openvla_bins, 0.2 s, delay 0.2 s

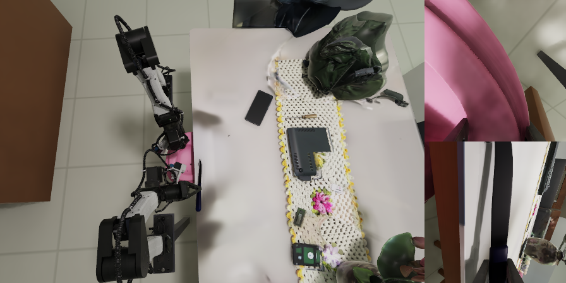R -59 191 850, 87 0 50, 46 -35 -81, 17. L -151 8 978, 7 42 90, -65 -67 36, 51. Camera 897, 0 -25 -97

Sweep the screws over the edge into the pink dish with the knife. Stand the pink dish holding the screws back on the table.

118 123 121 130 133 124 0 128 128 128 128 128 128 35
